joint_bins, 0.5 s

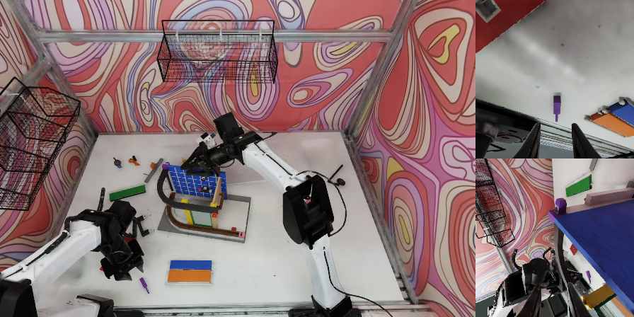R joints 32 125 114 -39 -56 51, 378 91 218, -13 90 -43, -5 -43 -90, 23. L joints -12 71 39 -68 11 -48, 125 239 58, -20 -16 -97, 61 -79 1, 29. Camera -120 -59 872, 64 -1 -77, -1 -100 0

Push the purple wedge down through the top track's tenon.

128 127 127 129 128 128 69 118 139 102 166 130 118 88
